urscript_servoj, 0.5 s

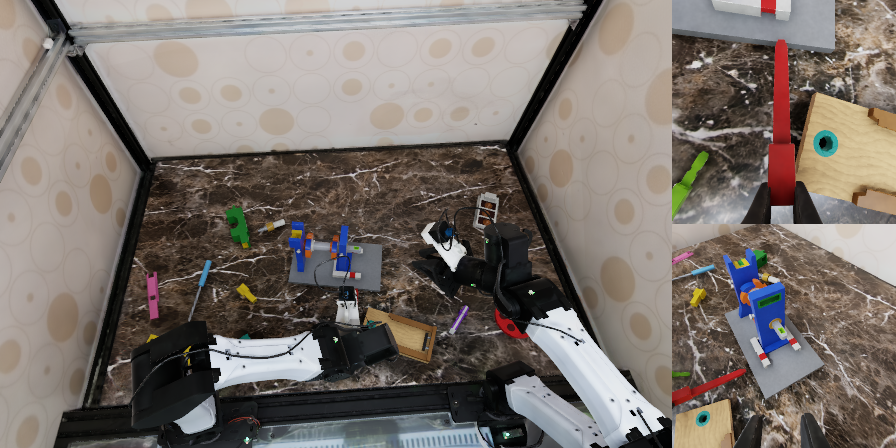R joints 14 51 38 -24 -30 -21, 254 -157 200, 56 65 -51, 76 -65 0, 23. L joints -78 94 54 -30 -27 -68, 152 -9 66, 52 -19 -83, -12 -98 15, 15. Camera -113 46 927, 54 -4 -84, -7 -100 0
servoj([0.2359, 0.8836, 0.6676, -0.4238, -0.5252, -0.3655]) # right
rq_move(193) # right
servoj([-1.3531, 1.6346, 0.9409, -0.5287, -0.4774, -1.1813]) # left
rq_move(213) # left

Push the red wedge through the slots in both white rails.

servoj([0.2349, 0.8836, 0.6676, -0.4241, -0.5253, -0.3662]) # right
rq_move(190) # right
servoj([-1.3882, 1.7257, 0.8669, -0.3887, -0.7047, -1.1014]) # left
rq_move(255) # left
